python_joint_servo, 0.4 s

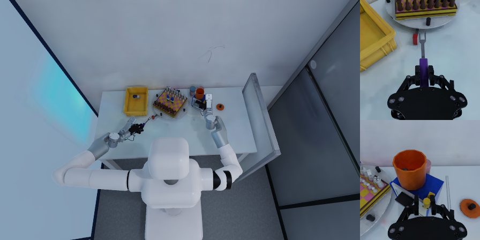R joints 24 29 -25 -96 47 37 -26, 619 -223 149, 90 6 -43, 7 -100 0, 20. L joints -53 83 84 -113 -68 4 -5, 439 234 105, 67 -52 -53, -62 -79 0, 16. Camera -175 -29 1339, 47 -1 -88, 0 -100 1
right.servo_j([0.420, 0.503, -0.431, -1.680, 0.814, 0.651, -0.460])
right.gripper.move(0.020)
left.servo_j([-0.916, 1.452, 1.461, -1.971, -1.185, 0.073, -0.084])
left.gripper.move(0.016)

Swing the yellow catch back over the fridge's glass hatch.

right.servo_j([0.422, 0.468, -0.431, -1.683, 0.803, 0.653, -0.512])
left.gripper.move(0.000)
